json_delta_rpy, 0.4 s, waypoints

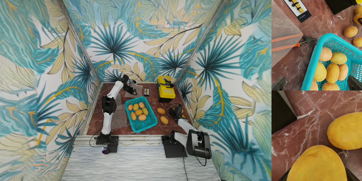R 268 -381 49, 63 -26 -73, -55 -82 -17, 71. L 430 64 184, -1 -63 -78, -68 -56 46, 92. Camera -107 58 905, 62 -2 -78, -1 -100 2

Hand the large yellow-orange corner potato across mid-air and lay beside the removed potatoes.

{"right": {"position": {"x": -1.2, "y": -2.7, "z": -14.2}, "rotation": {"roll": -1.2, "pitch": -0.1, "yaw": -1.6}, "grip": 0.32}, "left": {"position": {"x": 25.0, "y": 33.6, "z": -50.8}, "rotation": {"roll": 5.7, "pitch": -13.5, "yaw": -18.2}, "grip": 1.00}}
